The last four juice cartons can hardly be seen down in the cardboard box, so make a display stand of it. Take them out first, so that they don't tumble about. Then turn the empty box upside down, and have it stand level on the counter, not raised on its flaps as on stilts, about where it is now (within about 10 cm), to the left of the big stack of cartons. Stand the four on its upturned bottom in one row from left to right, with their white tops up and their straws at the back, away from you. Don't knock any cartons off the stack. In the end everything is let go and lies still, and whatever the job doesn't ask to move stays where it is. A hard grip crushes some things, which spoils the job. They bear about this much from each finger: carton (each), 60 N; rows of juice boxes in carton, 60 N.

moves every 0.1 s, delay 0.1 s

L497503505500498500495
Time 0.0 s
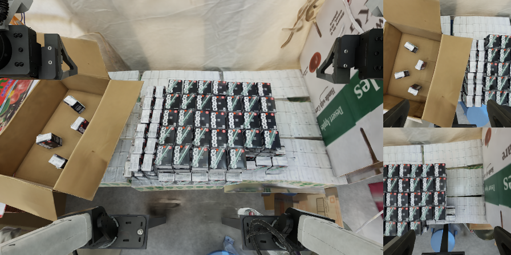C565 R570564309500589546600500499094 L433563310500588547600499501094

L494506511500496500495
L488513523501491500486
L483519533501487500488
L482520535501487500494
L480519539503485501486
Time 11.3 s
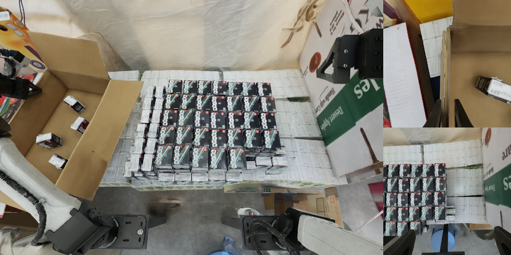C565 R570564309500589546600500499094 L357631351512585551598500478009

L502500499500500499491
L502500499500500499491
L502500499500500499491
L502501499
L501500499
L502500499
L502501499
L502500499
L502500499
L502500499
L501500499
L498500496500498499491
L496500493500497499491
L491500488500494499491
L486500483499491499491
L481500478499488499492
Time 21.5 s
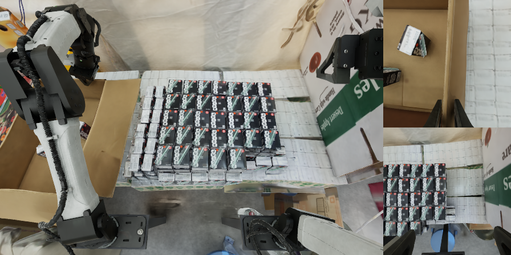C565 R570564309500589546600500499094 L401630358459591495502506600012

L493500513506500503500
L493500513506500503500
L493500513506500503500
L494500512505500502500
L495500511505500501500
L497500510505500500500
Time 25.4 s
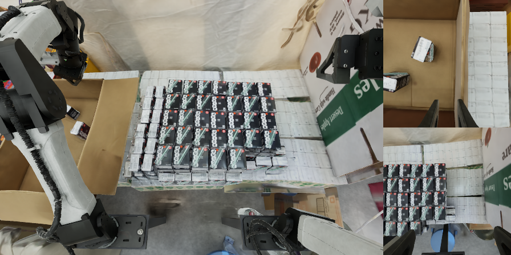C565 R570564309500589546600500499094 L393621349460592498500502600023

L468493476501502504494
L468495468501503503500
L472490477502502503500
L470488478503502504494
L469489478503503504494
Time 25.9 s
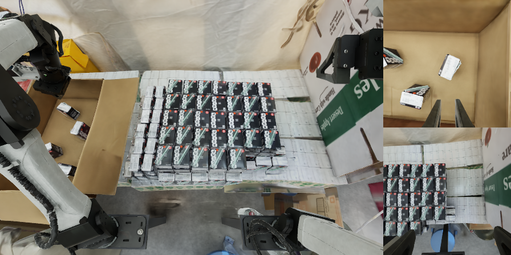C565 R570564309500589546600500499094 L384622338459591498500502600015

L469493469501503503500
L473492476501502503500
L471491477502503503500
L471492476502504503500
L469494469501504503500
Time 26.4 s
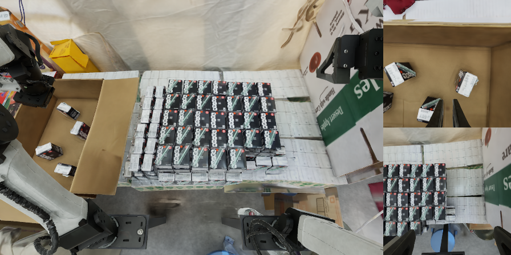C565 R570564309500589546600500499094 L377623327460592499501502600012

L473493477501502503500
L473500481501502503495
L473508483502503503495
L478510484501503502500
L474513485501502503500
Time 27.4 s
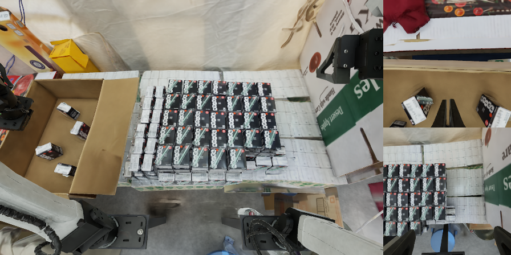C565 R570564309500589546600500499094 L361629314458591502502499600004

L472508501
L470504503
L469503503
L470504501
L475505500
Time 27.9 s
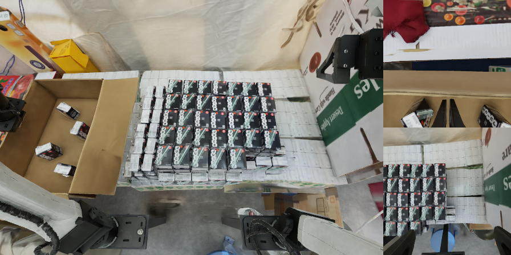C565 R570564309500589546600500499094 L355630314460591503503499600004

L475503499498500503500
L479494498498499504500
L482486497498499504500
L491471498498499504500
L500458498498499504500
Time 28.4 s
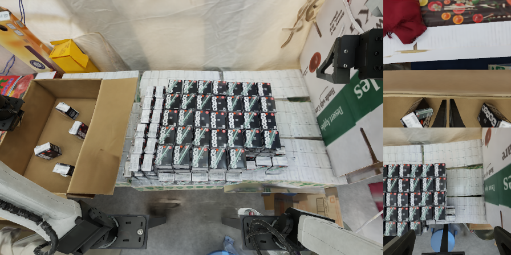C565 R570564309500589546600500499094 L354629315462592503505499600004

L514459500499500505500
L526462502499500505500
L537469504499501505500
L529485498497500503500
L529493493495499501500
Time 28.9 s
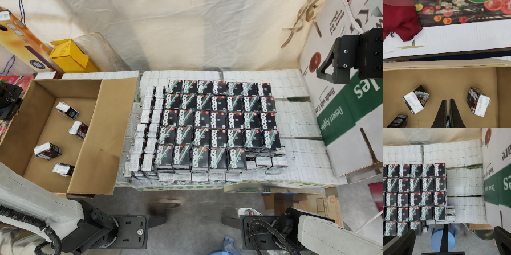C565 R570564309500589546600500499094 L365618320459591507510496599004

L529494494495498502500
L535491494496498502500
L528489496497499503500
L528487497498499503500
L528489496497498504500
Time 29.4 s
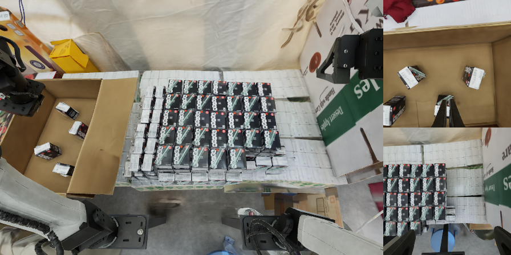C565 R570564309500589546600500499094 L378617322460591508513497599004

L534490495496498503500
L528491495496499503500
L527490494497498503500
L528490493497498504500
L533489494496498504500
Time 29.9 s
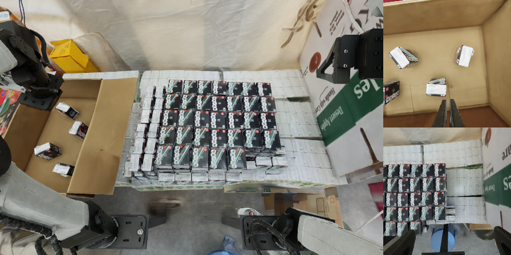C565 R570564309500589546600500499094 L392616325460591509515497599004

L526490494496498504500
L525490494497498504500
L526489494497498504500
L531487496497498504500
L525488496497499504500
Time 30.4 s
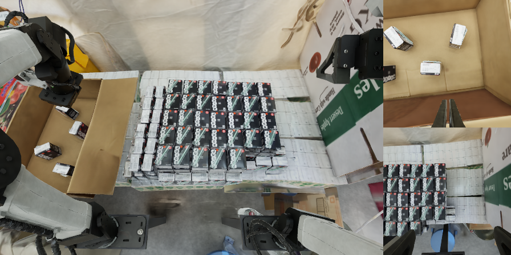C565 R570564309500589546600500499094 L408614328461592509518498598004

L524487497498498504500
L522485499499498505500
L524484501499498505500
L523484503499499505500
L515491501499498505500
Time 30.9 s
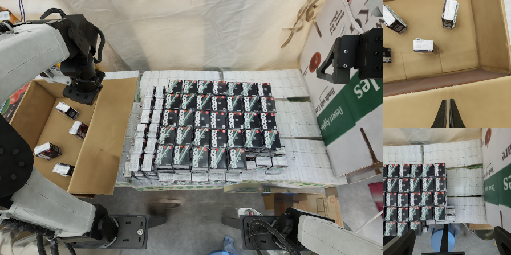C565 R570564309500589546600500499094 L423613330462592511522497598004

L507499498497497505500
L502505496496497506500
L501507496496497506500
L500508496495498506500
L499510496495498505500
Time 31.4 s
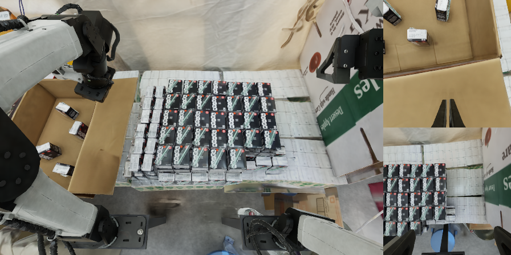C565 R570564309500589546600500499094 L428612331462592513521495598004

L498512496494499505500
L498513496494499505500
L498513496495499505500
L496511496495499505500
L493510496495499505500
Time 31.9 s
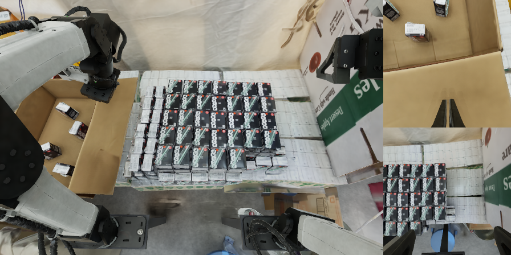C565 R570564309500589546600500499094 L430613331462592512520495598004

L492509497495499506500
L492509497495499506500
L492508496495499506500
L492508497496499505500
L493506497496499504500
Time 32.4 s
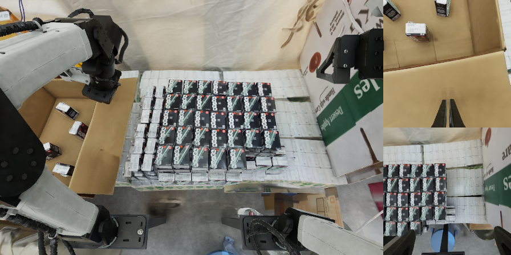C565 R570564309500589546600500499094 L430615331460591510520497598004

L495503497497499503500
L496501497
L498499498
L499499498
L499499498
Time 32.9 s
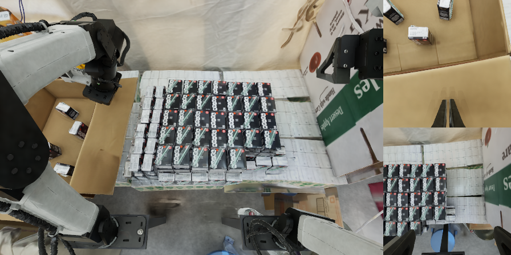C565 R570564309500589546600500499094 L429616330458590509519500598004

hold
hold
hold
hold
hold
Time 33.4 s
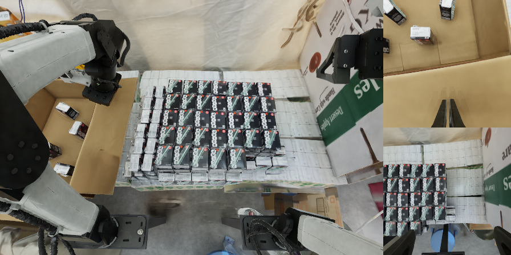C565 R570564309500589546600500499094 L429616330457590507519501598004

L501499501
L501499502
L501499502
L501499501
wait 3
L499493501501500500528
L498486501501501500528
L484480504501502500540
L472478504500503501531
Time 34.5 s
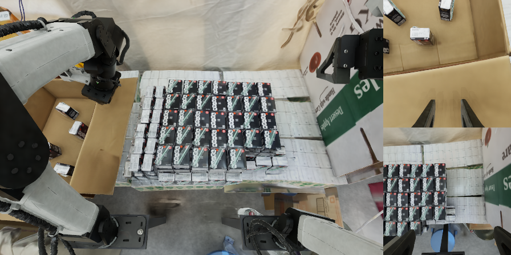C565 R570564309500589546600500499094 L428614331458590508520500598038

L466479503500503501518
L462485503500505501505
L462489505500507501500
L460490508501508501500
L458490513503508501500
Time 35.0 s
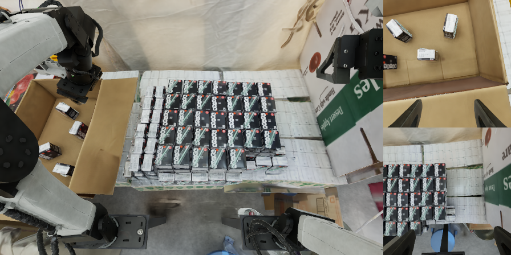C565 R570564309500589546600500499094 L414610331456590506520503598063

L458491517504509501500
L459493519504509501500
L458497520504509501500
L457500521504509501500
L457500520504509501500
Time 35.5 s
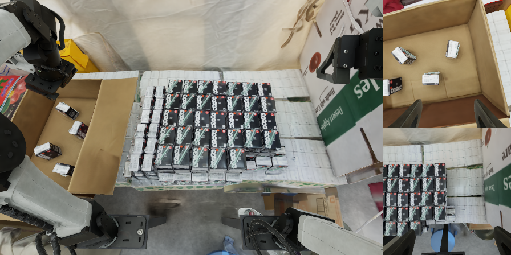C565 R570564309500589546600500499094 L395608332456589508524504597063

L458505521505510502500
L459511521505510502500
L462515521505510502500
L473525521505509502500
L483530520506508502500
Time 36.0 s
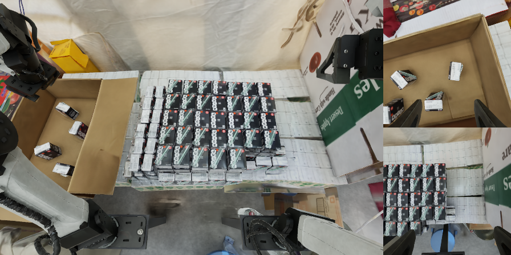C565 R570564309500589546600500499094 L380614334456589509530505595063

L492531518507507502500
L496531513505506502500
L496528511505504501500
L496523511505503501500
L496521510505503501500
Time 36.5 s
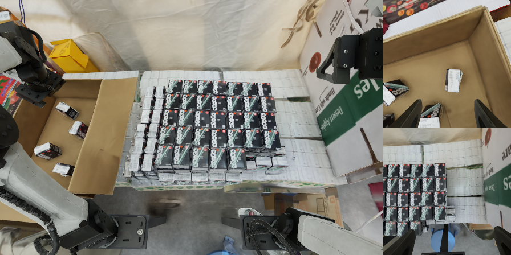C565 R570564309500589546600500499094 L378623336455588513534504594063

L497519508505503501500
L498518507504503501500
L498516507504502500500
L497515507504502500500
L498516506504502500500
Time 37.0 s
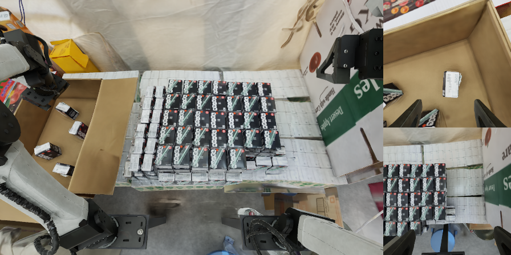C565 R570564309500589546600500499094 L378627337454588514534503594063

L499516505503502500500
L499513504503502500500
L498510504503502500500
L499508504503502500500
L499507504503502500500
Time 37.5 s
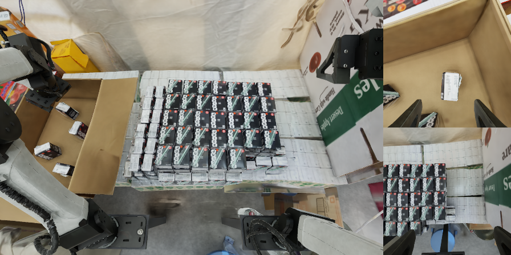C565 R570564309500589546600500499094 L378629338454588514534502594063

L499508503503502500500
L499508503503502500500
L499506503
L498501505
L498500504
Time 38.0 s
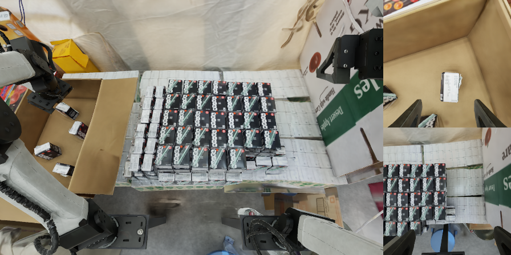C565 R570564309500589546600500499094 L378631338454587517536501593063

hold
hold
L501501498
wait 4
L500511499
L499522500
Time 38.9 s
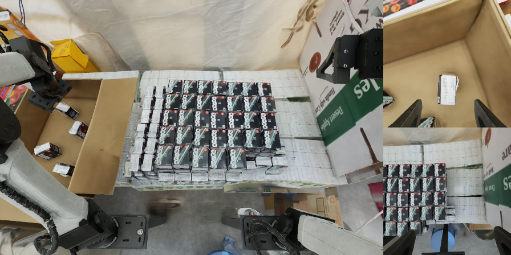C565 R570564309500589546600500499094 L378632339454587518536500593063

L499521500
L497521502
L496515505
L495514507
L496510505
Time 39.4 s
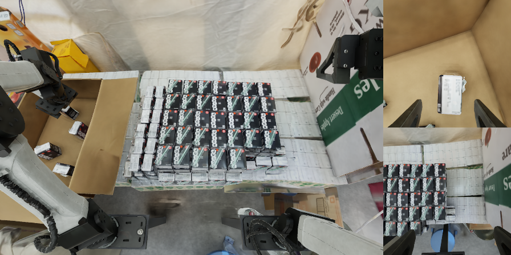C565 R570564309500589546600500499094 L378641338455588516536501593063

L497509504
L497507504
L497508504
L497509503
L498509503
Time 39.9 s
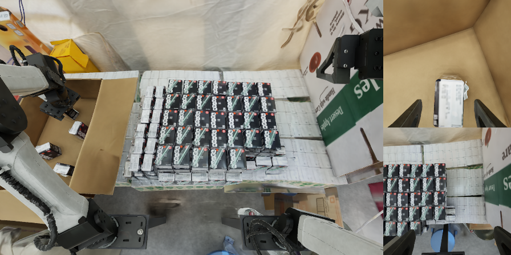C565 R570564309500589546600500499094 L377645338455588517536501593063

L497508503
L498507503
L498504503
L498501503
L498499503
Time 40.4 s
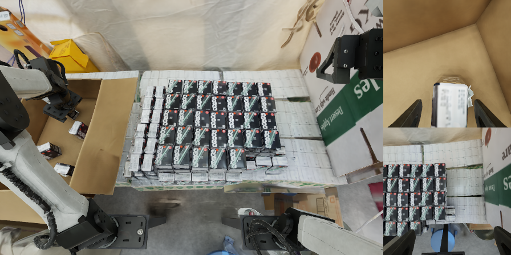C565 R570564309500589546600500499094 L377648338455588517536501593063

L498499503
L499499502
L499499502
hold
hold
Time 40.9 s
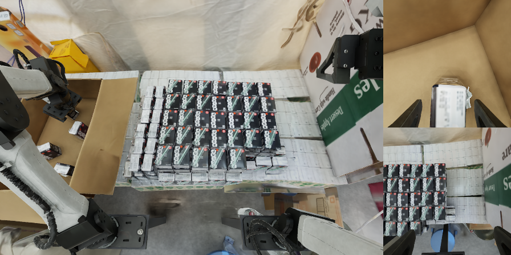C565 R570564309500589546600500499094 L377648339454587517536500593063

hold
L500500500499501500495
L500500500499501500495
L500500500499500500490
L500500500500500500490
L500499501500500500490
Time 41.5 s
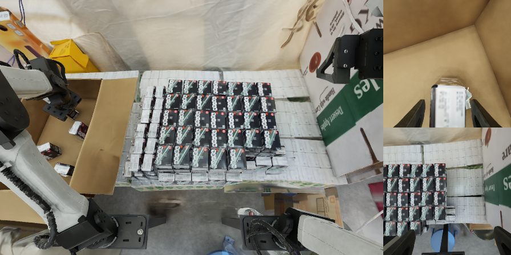C565 R570564309500589546600500499094 L377648339455587517536500593051

L499499501500500500490
L500499501500500500490
L499499501500500500490
L499499501500500500490
L499498501500500500490
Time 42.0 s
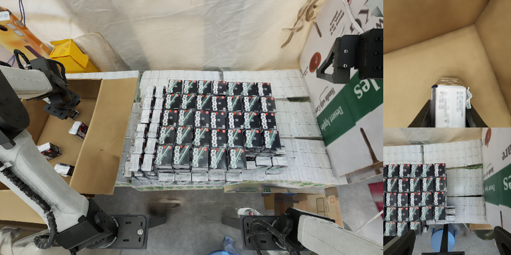C565 R570564309500589546600500499094 L377648339455587517536501593034

L499498501500500500490
L499498501500500500495
L499499501500500500495
L500499501500500500495
L500499500500500500505
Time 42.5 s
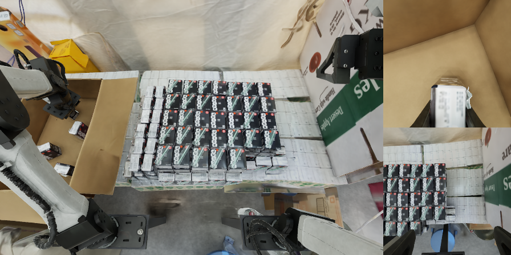C565 R570564309500589546600500499094 L377648339455587517536500593033

L500490500
L500482500
L500463500
L499444501
L499423502503502502500
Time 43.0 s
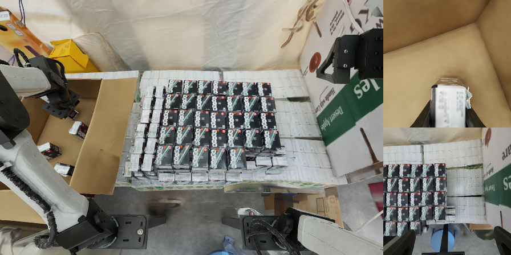C565 R570564309500589546600500499094 L377646338457589514537503593033

L498430503505502503500
L498424502505504503500
L501424499503507501500
L503418497501510500500
L515412501502514501500
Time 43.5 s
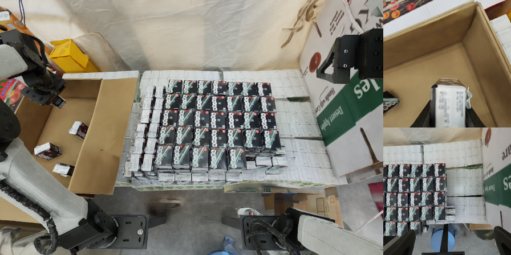C565 R570564309500589546600500499094 L376623340457589518542502591033

L516432500503511502500
L527437501502513501500
L538458504502514500500
L548466511503515500500
L554470514505515501500
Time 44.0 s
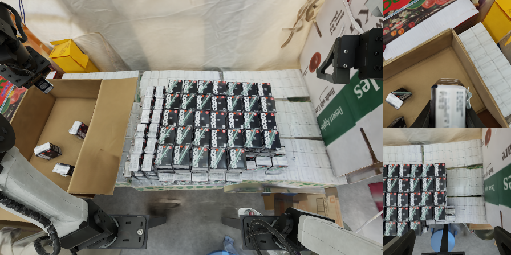C565 R570564309500589546600500499094 L383606343460588524554501584033

L540474509505511501500
L537480507505509501500
L539486506505509501500
L545488507505510501500
L538486508506508501500
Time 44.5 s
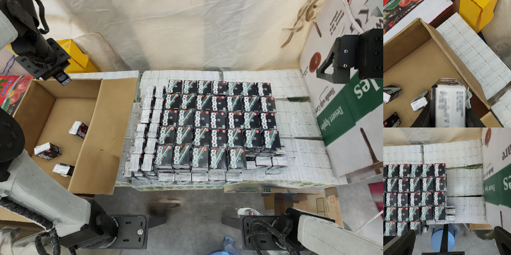C565 R570564309500589546600500499094 L398605347465589530566501575033

L537482512508508501500
L536481513510507501500
L542482514510508501500
L535482512510507501500
L537481514511507501500
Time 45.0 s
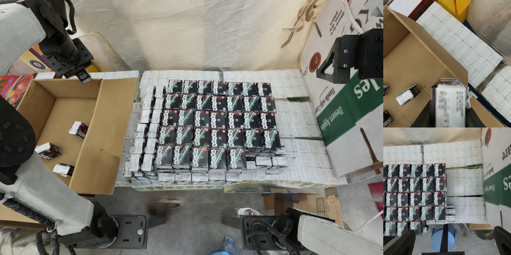C565 R570564309500589546600500499094 L413606352469589534575501566033

L537481514511507501500
L541481516511508501500
L535481514511506500500
L535482514511506500500
L536483515510506500500
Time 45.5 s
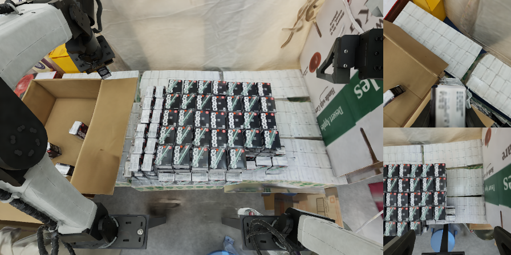C565 R570564309500589546600500499094 L427606356474588540582499557033

L541485517510507500500
L535486515510506500500
L535487518510506499500
L535488520510506499500
L541490522509507499500
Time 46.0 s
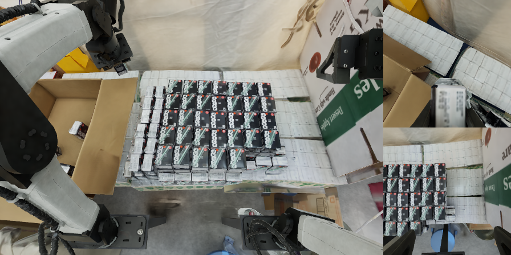C565 R570564309500589546600500499094 L440605359478586546588497548033

L536491521509506499500
L539491522509506499500
L538490522509506499500
L544489526510508499500
L536489522509506499500
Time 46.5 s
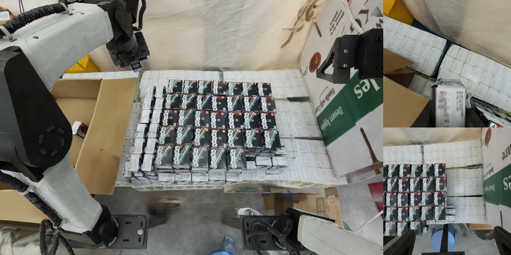C565 R570564309500589546600500499094 L452606364483585549592496539033

L537490521509507499500
L538490522509507499500
L545490524509509499500
L538490521508507499500
L540490520508508499500
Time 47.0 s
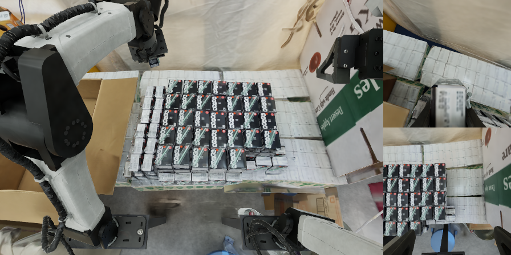C565 R570564309500589546600500499094 L466607369488584553596495529033

L540490520508508499500
L546490522508510498500
L539492517507508498500
L541493515507509499500
L543493516506510499500
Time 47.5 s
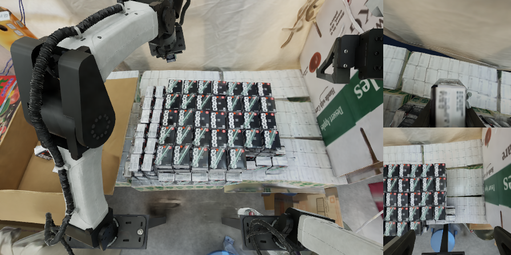C565 R570564309500589546600500499094 L481608375495582557598494518033

L548492520507511498500
L540493515506509498500
L538503510503510499500
L538510510501511500500
L543516513501513501500
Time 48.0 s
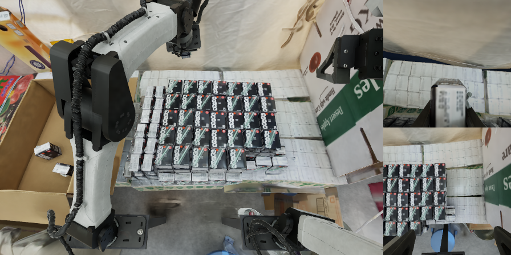C565 R570564309500589546600500499094 L494609382501580561599493507033

L535513507500511500500
L526521501498511501500
L519526500496510502500
L517532503496511502500
L515525503497509502500
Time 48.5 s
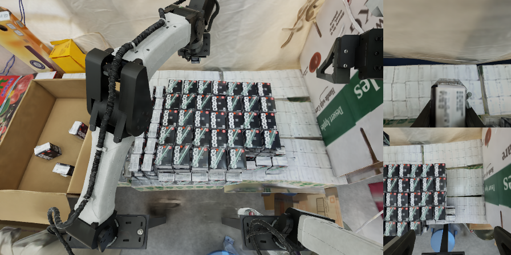C565 R570564309500589546600500499094 L502620384505583556600497496033

L511529500496509502500
L509529500496509502500
L509531502497509502500
L510524501498507501500
L508523501499505500500
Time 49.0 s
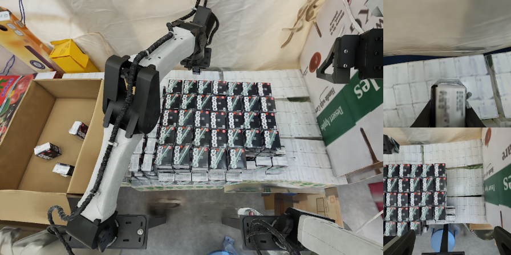C565 R570564309500589546600500499094 L503633383506587549599501487033

L508518503501504499500
L508515505502503498500
L508515505502502498500
L507518504502502498500
L506517503502502498500
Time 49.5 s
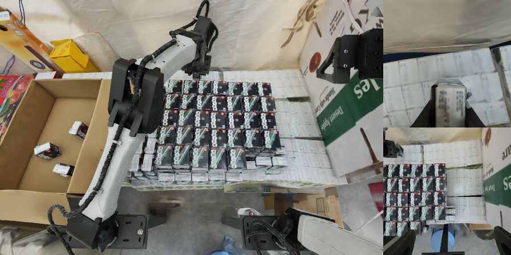C565 R570564309500589546600500499094 L503641383506589546599502484033

L506514503503501498500
L506514503502501498500
L506514503502501498500
L506514503502501498500
L506514503502501498500
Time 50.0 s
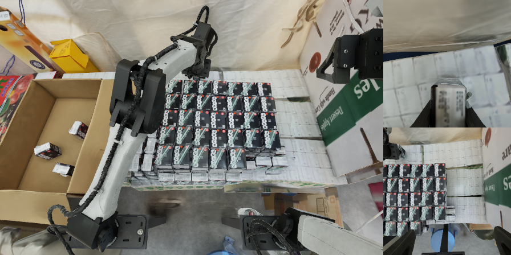C565 R570564309500589546600500499094 L504645383506589546599502484033

L505511502502501498500
L505510502502501498500
L505508501
L505506502502501498500
L505506502
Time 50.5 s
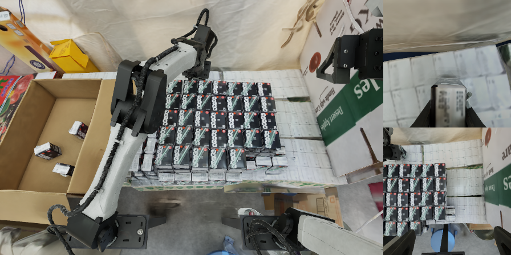C565 R570564309500589546600500499094 L504646383506588546599502483033

L505505501
L504504501
L504502501
L504499501
L503499501
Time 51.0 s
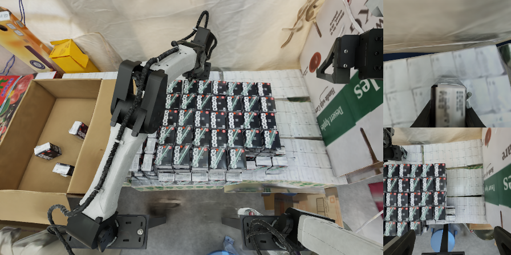C565 R570564309500589546600500499094 L504648384508588548599501483033

hold
hold
hold
L500500499500500500524
L499500499500500500524
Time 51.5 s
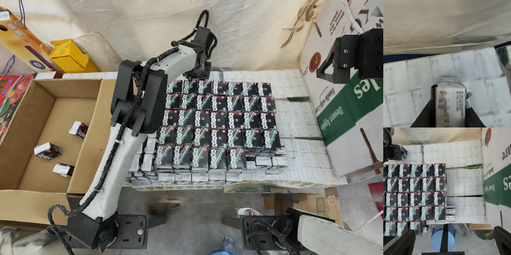C565 R570564309500589546600500499094 L505648384508587548599500483042

L499499499499500500514
L499497498
L500489498
L500481498
L499463499500498500500
L500444500502496498500
